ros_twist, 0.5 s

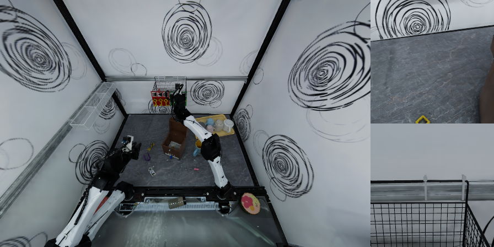R 585 -17 419, 99 1 14, 2 -100 -3, 9. L 238 236 261, 92 -24 -31, -25 -97 0, 30. Camera -121 -57 892, 64 -1 -77, -1 -100 1

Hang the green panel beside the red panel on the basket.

right_twist: {linear: {x: -0.014, y: -0.002, z: 0.006}, angular: {x: 0.00, y: -0.02, z: -0.01}}
right_gripper: {position: 0.030}
left_twist: {linear: {x: 0.050, y: -0.064, z: 0.030}, angular: {x: 0.00, y: 0.05, z: -0.05}}
left_gripper: {position: 0.036}
